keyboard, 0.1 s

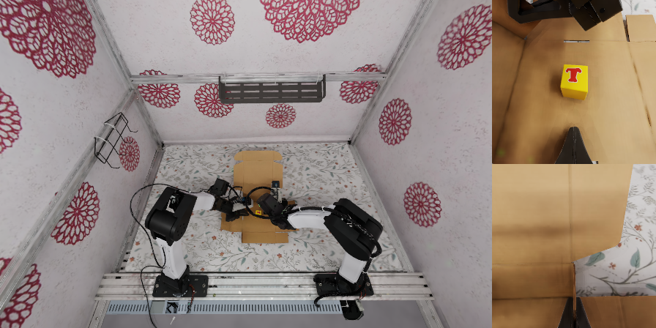R 111 845 469, 4 63 77, 100 -2 -4, 2. L -18 876 413, 76 65 -2, -2 0 -100, 0. Camera 891, -2 78 63, 100 2 0

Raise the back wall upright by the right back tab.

R> w1 x2 L> a1 w1
